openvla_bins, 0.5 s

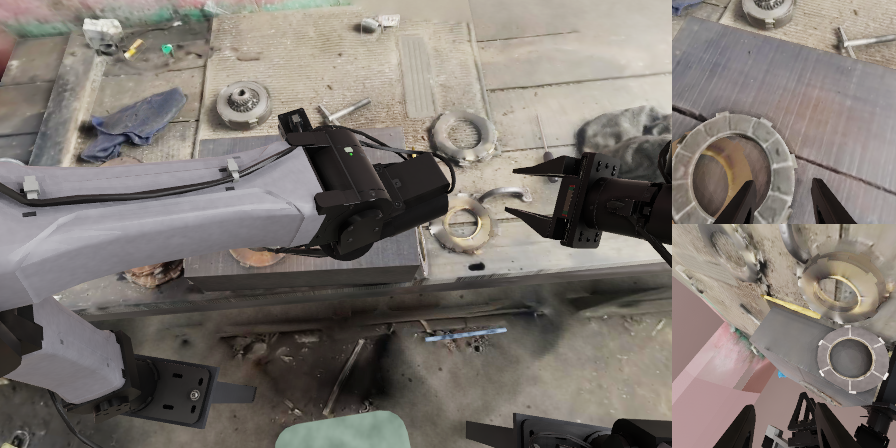R 234 -40 495, -55 -21 81, -15 98 15, 46. L -34 -34 531, -24 -20 95, 92 -35 15, 41. Camera 597, -5 -41 -91

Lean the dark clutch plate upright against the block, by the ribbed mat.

128 128 128 128 128 128 127 128 132 138 128 128 128 112
